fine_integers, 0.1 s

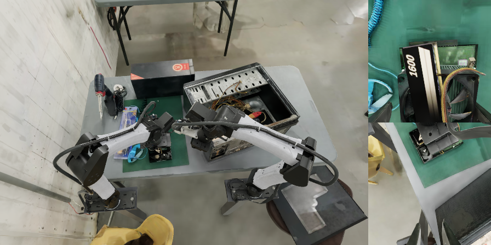R 153 -60 217, 13 33 -93, 93 -38 0, 23. L 239 112 61, 26 7 -96, 5 -100 -6, 91. Camera -187 -2 979, 50 -3 -87, -7 -100 -1
15281,-5995,21710,-24093,-16182,-4430,2306,23868,11193,6072,-30480,-621,-4072,9052

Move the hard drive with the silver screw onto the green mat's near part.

15287,-5973,21732,-24092,-16182,-4430,2420,24432,10349,12603,-30851,-739,-4711,9142
